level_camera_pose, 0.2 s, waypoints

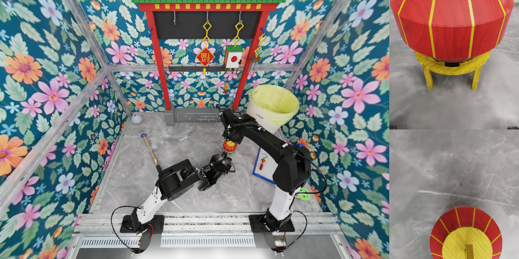R 225 650 448, 21 91 35, 85 1 -53, 31. L 183 778 379, 50 34 80, 85 0 -53, 76. Camera 799, 0 78 62, 100 0 0
R556662362521591535585501447031 L546694345550534580585500447076

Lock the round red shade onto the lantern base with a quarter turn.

R556662362521591535585500447011 L546694345550534580585501447076
